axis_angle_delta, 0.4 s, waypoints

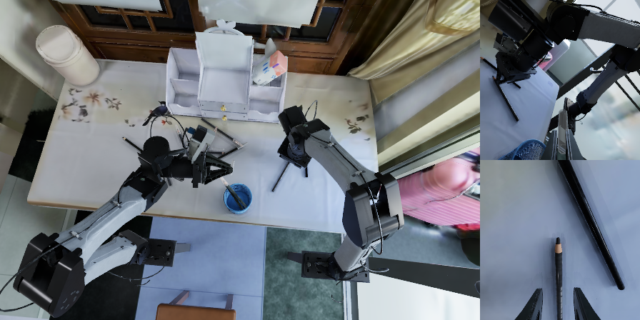R 336 -159 41, 6 -4 -100, -46 -89 0, 31. L 232 44 224, 6 -99 -10, -69 -12 71, 10. Camera 51 0 885, 30 2 -95, 8 -100 0

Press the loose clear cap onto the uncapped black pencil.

right position: 0.0 0.0 0.0; rotation: 0.50 -0.86 0.06 0.1; gripper: 3.0
left position: -0.4 0.4 1.4; rotation: -0.40 -0.90 0.18 3.5; gripper: 0.4
